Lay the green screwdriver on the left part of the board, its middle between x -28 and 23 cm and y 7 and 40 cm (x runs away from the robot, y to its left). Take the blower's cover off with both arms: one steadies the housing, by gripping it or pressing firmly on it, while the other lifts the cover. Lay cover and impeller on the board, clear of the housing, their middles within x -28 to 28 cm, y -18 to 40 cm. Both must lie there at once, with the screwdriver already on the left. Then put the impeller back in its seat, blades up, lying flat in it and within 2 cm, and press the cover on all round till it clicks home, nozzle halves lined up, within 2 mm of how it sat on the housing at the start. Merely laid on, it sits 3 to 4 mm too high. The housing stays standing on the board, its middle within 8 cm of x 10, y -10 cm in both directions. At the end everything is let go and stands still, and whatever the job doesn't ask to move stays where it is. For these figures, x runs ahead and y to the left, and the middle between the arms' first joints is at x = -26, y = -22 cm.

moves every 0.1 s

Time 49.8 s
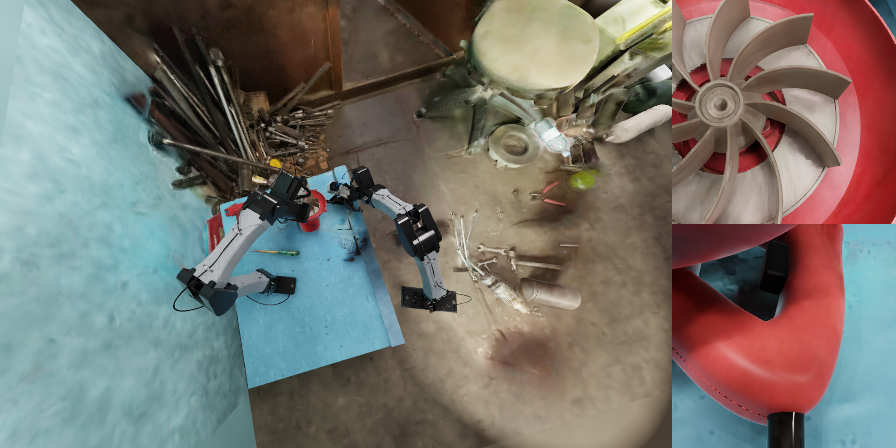C575 R477712329412548496501511599012 L458676305521596519595484473014

L476449508512497499500
L460459504514495501500
L441477500514494503500
L430494497514495505500
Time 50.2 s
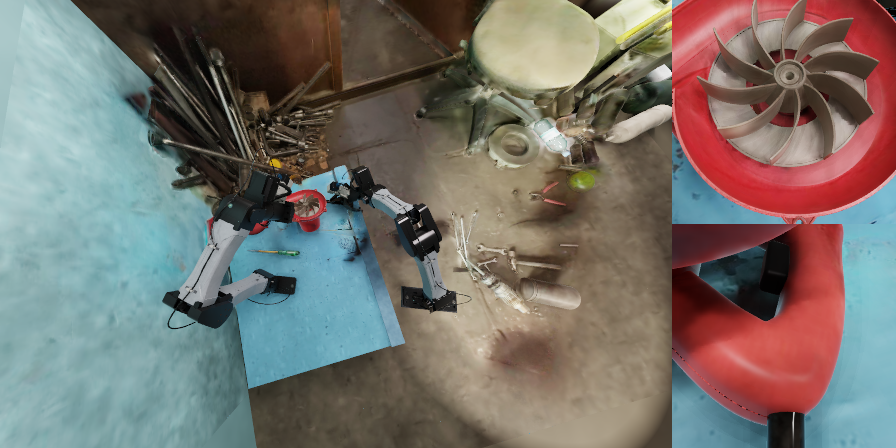C575 R477712329412548496501511599012 L445666303521594529596485478014

L424505495512496506500
L426504496513498506500
L429500496514501506500
L431500495514502506500
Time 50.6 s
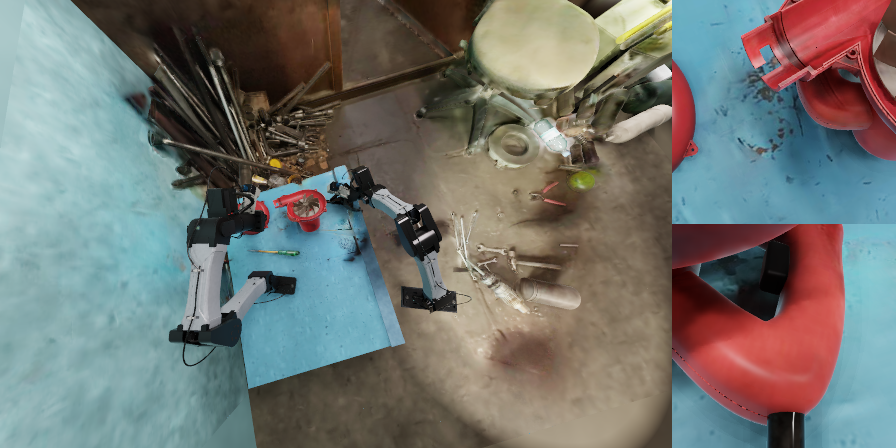C575 R477712329412548496501511599012 L419669299514591539599490488014

L432500494514504506500
L433500494513505506500
L434501495514506506500
L434502496515506507500
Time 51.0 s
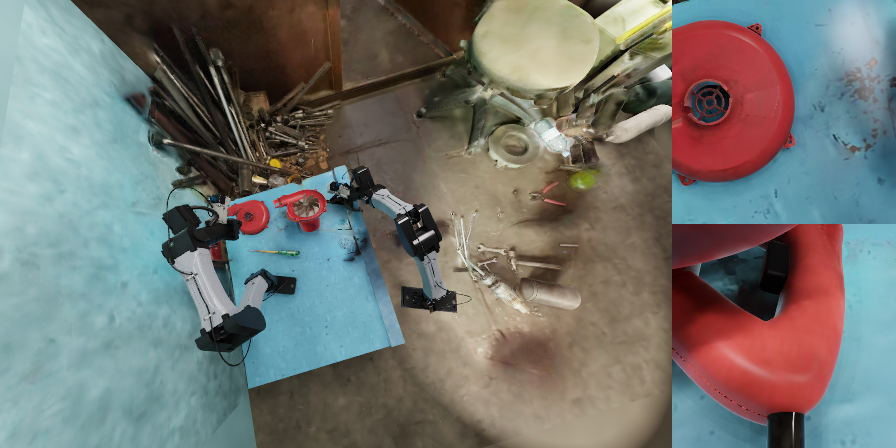C575 R477712329412548496501511599012 L395671295509586550600492495014

L448522501513507506500
L462539506512507506500
L482549511509506504500
L493550513506503503500
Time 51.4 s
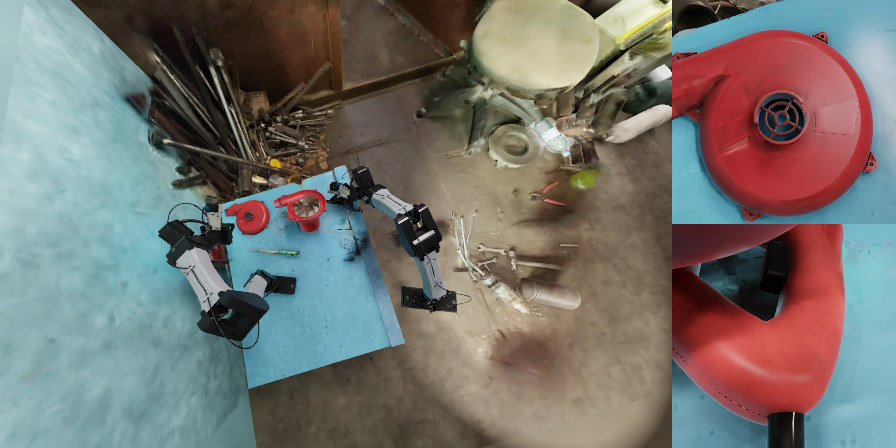C575 R477712329412548496501511599012 L383686297506580560600499491014

L498540516503501501500
L500533518
L499522517
L497516512
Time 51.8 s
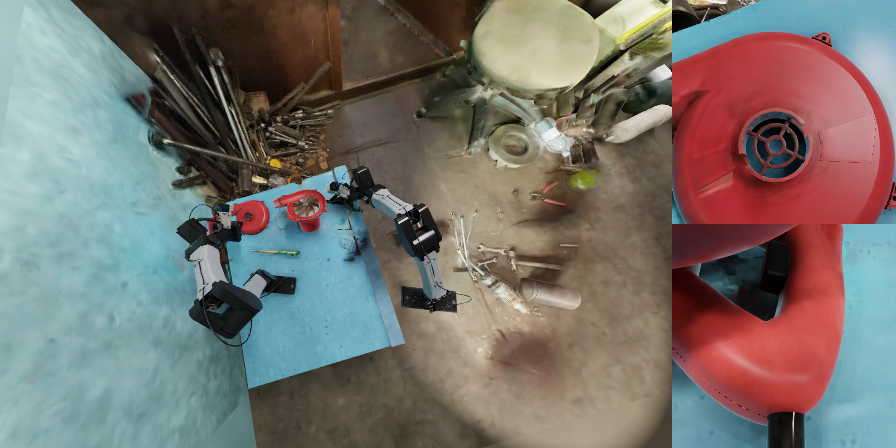C575 R477712329412548496501511599012 L385697303509578562599498488014

L494508507499497501500
L492504503499497502500
L492501502499497502500
L491500502499497503500
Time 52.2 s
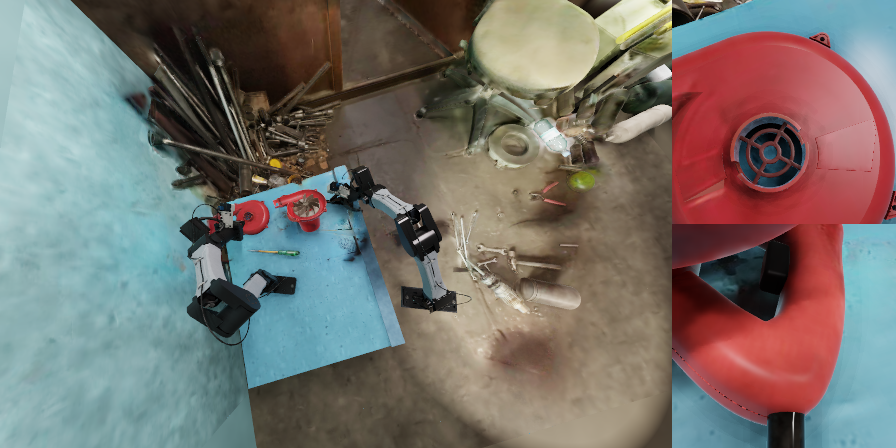C575 R477712329412548496501511599012 L386698304510578562599497488014

L491500502499497503500
L491500502499498503500
L491499502499498503500
L491499502499498503500
L491499502499498503500
L491499502499498503500
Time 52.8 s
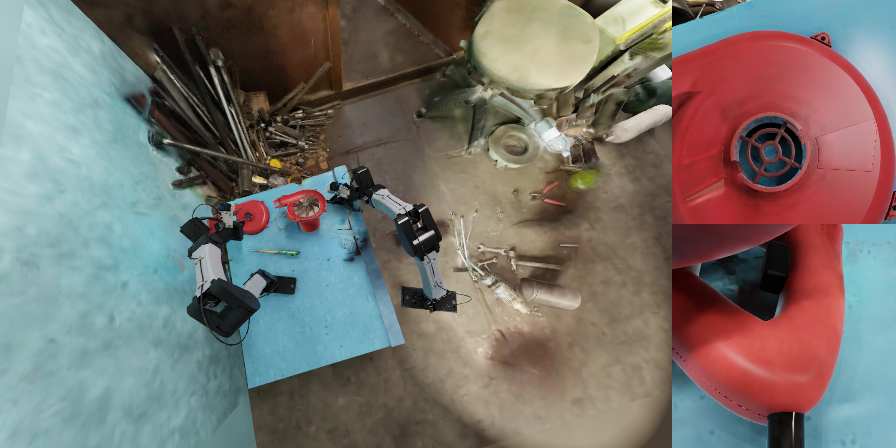C575 R477712329412548496501511599012 L386699303509578561599497489014

L491499502499498503500
L492498503500498503500
L493496503501499503500
L495496503
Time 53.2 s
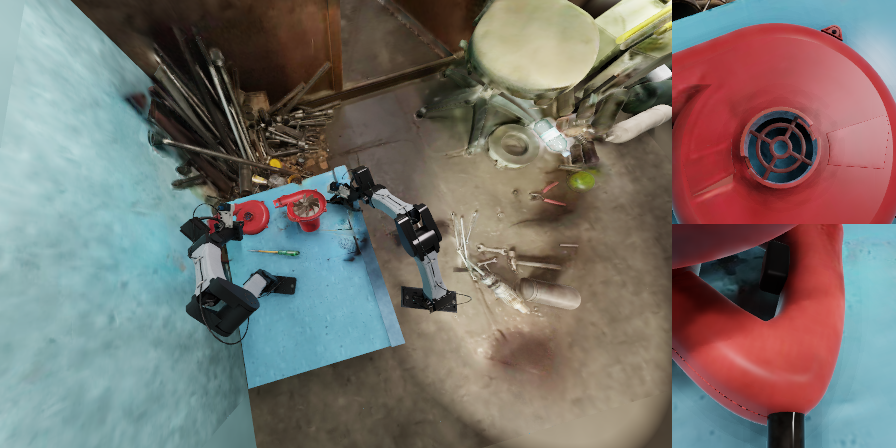C575 R477712329412548496501511599012 L384699303508579560599498490014

L496496503
L496496503
L496496503
L496496503
L497496502
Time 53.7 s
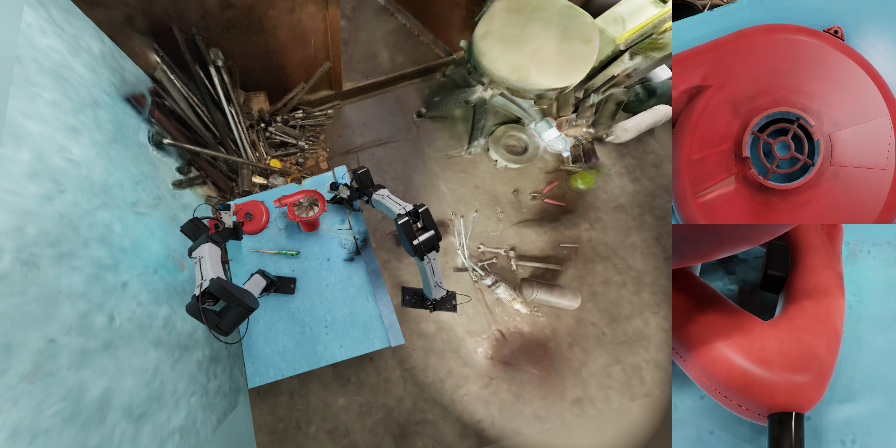C575 R477712329412548496501511599012 L384699304507579561600498490014

L497496502
L497496502
L497496502
L497496502
L497496502
L498496502
L499498501
hold
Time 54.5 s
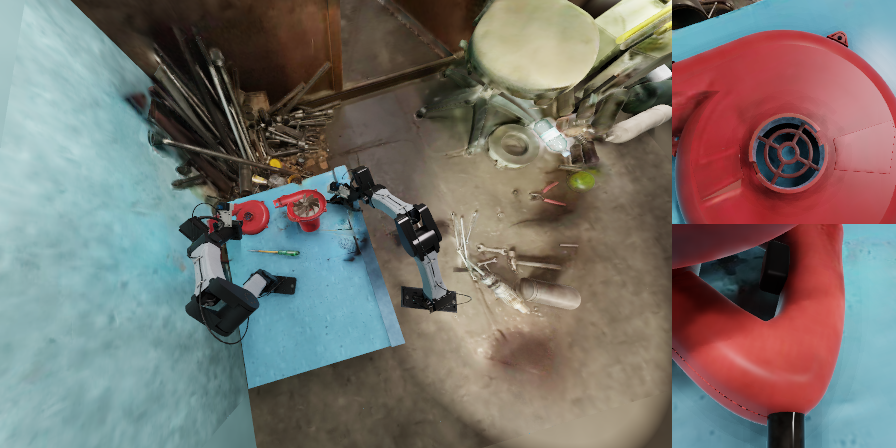C575 R477712329412548496501511599012 L384698304507579561600499490014

hold
hold
L500505506500500500540
L501512511500500501540
L504519514499500500526
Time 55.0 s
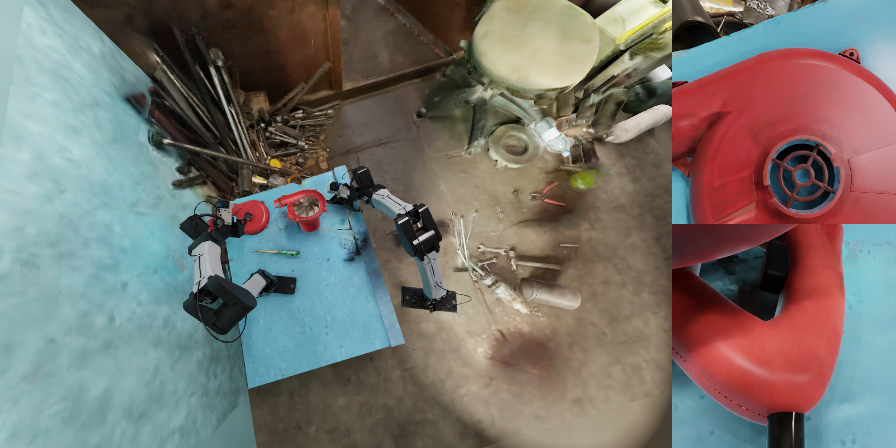C575 R477712329412548496501511599012 L382699308504577564599503489056

L507525511497500499509
L510533509496499497500
L510537508495499496500
L510534505495498495500
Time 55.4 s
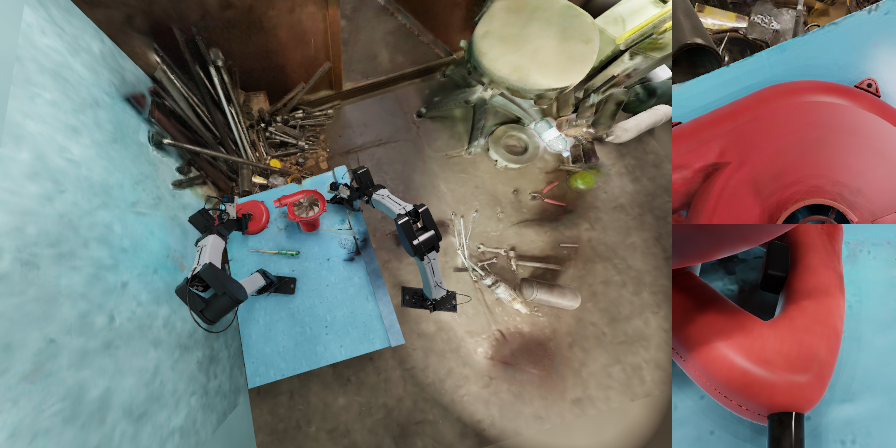C575 R477712329412548496501511599012 L382705315504576565599505488062

L510530502494498495500
L509522497495498496500
L508517493496499497500
L507513491496499497500
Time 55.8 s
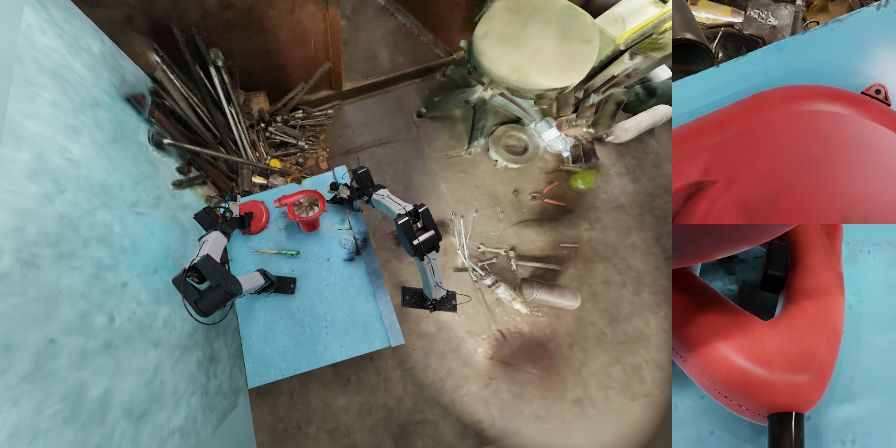C575 R477712329412548496501511599012 L383708317504577564599504489062

L508512491496500497500
L507512491496500497500
L508512491496500497500
L508512491496500498500
L508512491496500498500
L508512491496500497500
L508511491497500497500
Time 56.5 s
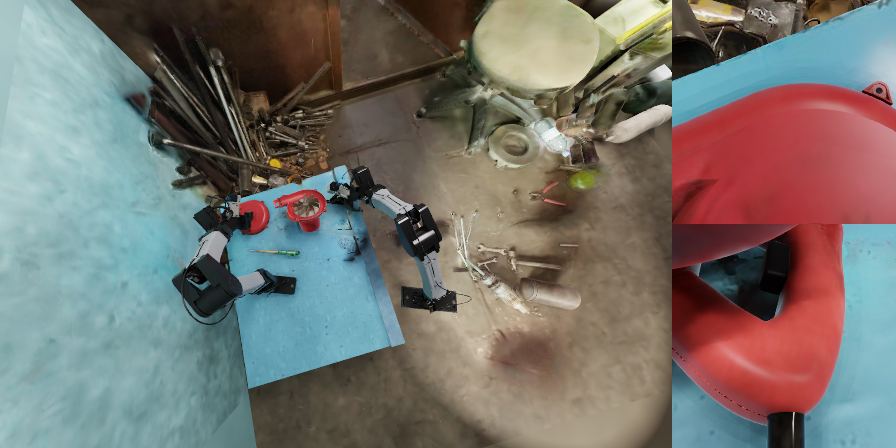C575 R477712329412548496501511599012 L383708317504577563599504490062

L508511491497500497500
L508511491497500497500
L508511491497500497500
L508511491497500497500
L506508494497500498500
L504504497
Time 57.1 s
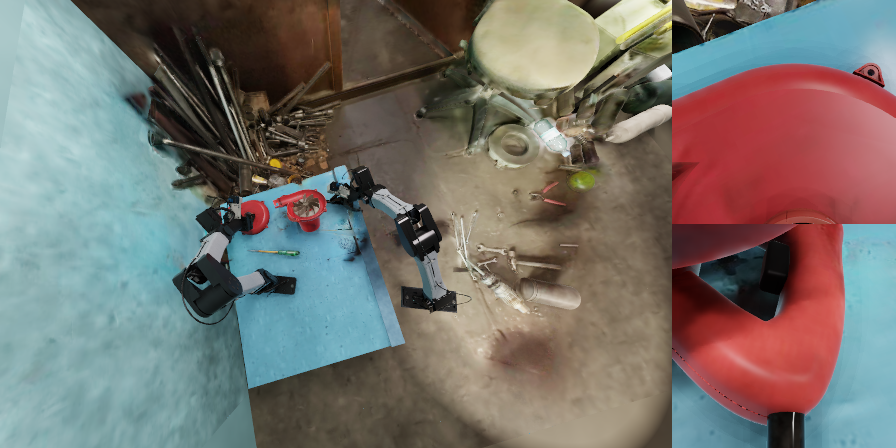C575 R477712329412548496501511599012 L384710315505578562599502490062

L502502498
L502502498
L502502498
L502502498
L502502498
L502502498
L501502499
L501502499
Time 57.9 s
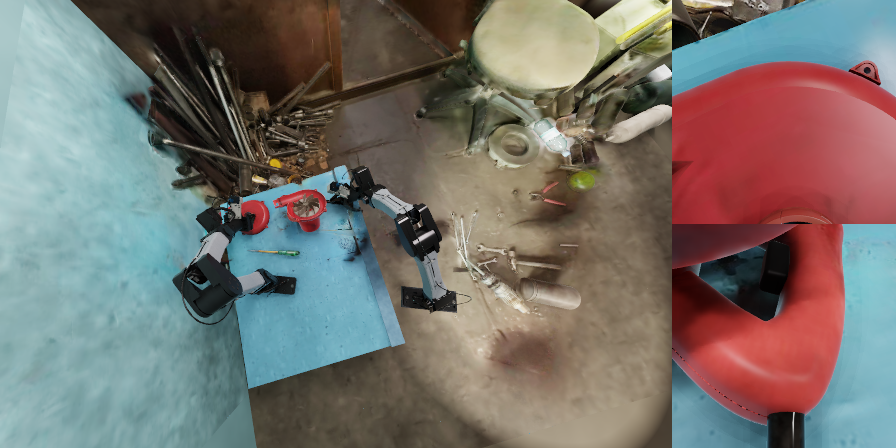C575 R477712329412548496501511599012 L384711315505579561599502490062

hold
L500501500500500500460
L499500501500500500460
L500500501500500500460
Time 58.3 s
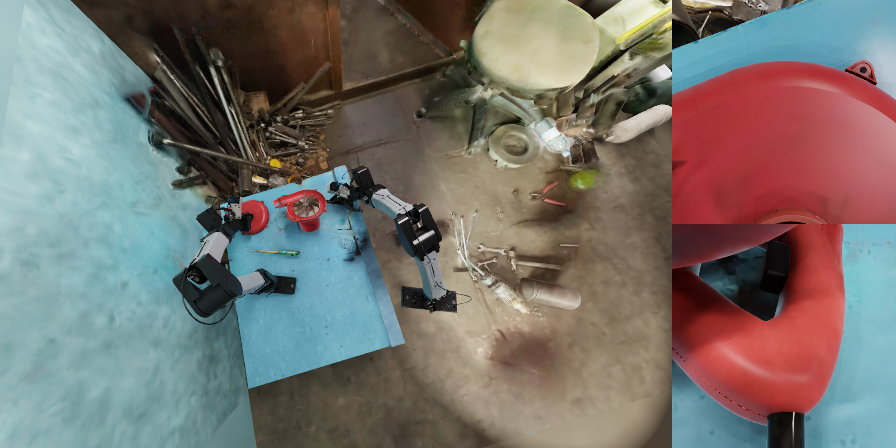C575 R477712329412548496501511599012 L384711315505579561599502489041

L499500500500500500460
L496475506503500502460
L492451511506500504490
L493431511507499504490
